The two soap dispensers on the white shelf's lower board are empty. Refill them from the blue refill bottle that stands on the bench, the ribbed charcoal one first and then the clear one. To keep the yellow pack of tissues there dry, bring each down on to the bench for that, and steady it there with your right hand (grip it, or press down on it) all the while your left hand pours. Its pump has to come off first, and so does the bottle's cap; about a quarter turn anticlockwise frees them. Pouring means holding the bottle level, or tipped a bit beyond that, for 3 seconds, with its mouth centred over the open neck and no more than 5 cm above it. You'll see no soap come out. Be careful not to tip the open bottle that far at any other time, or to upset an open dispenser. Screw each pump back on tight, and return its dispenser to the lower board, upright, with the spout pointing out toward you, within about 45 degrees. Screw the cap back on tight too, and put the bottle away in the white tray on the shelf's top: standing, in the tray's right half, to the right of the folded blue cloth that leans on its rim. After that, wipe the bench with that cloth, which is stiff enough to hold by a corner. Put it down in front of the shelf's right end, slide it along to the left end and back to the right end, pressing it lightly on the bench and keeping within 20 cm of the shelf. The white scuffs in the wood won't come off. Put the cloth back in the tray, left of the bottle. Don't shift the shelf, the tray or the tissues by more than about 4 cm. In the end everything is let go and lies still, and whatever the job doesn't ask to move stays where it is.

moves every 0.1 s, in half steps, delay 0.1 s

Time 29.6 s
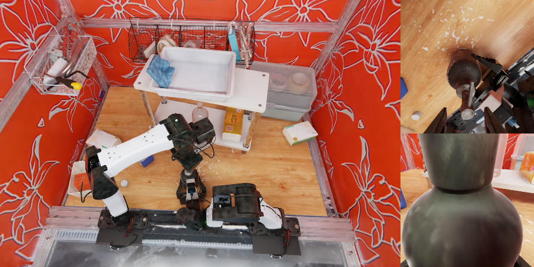C557 R490722336487507599599500513075 L492689335505600502568498427042

L508554500496492502500
L506556500
L500550496496498502500
L496538494496498504500
L500518498
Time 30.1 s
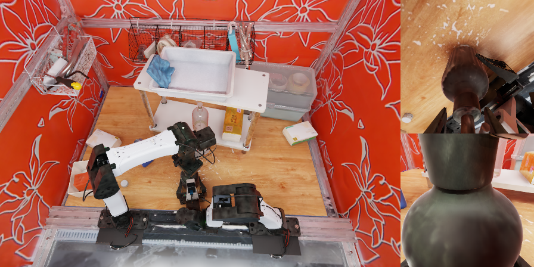C557 R490722336487507599599500513075 L491700334499600499572500430042

L500508498
hold
hold
hold
L498502496
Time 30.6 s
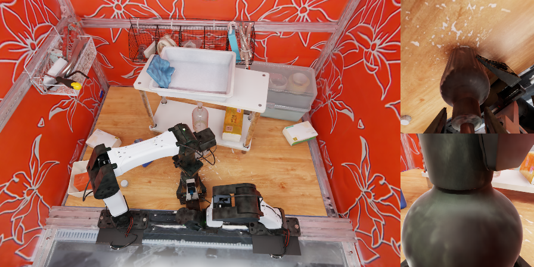C557 R490722336487507599599500513075 L491701334500600499572500431042

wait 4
L498502498498500502460
L498500498498500502460
L498500498500500502468
L498500500500500502468
L498502500500500502468
L498500498500460502490
L496500498498418502490
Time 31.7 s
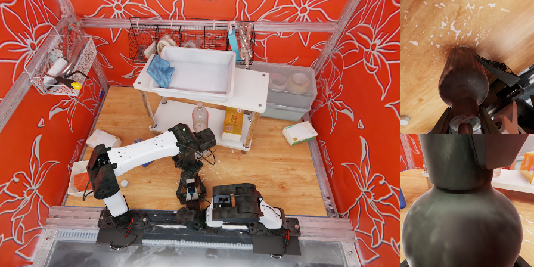C557 R490722336487507599599500513075 L491701334500600499573499431032

L496500498498382502490
L496498498498362502490
L496498498498352502490
L494496498498348502490
L496496498498348502490
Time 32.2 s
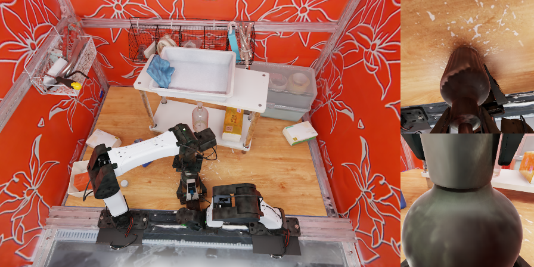C557 R491722336487507599599500513075 L491701334500600500600500491032

L496496498498350502490
L492494494498386502490
L490494492496420504490
L488480493496458504490
L486466491496482506490
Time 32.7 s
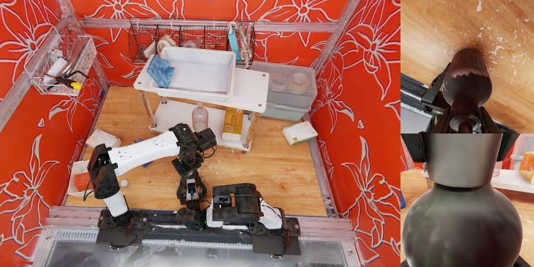C557 R491722336487507599599500513075 L491701334499600500582501558032

L476456499498520502490
L468452507500550498490
L429466515500578496490
L395470523502596494490
L379484527506594492490
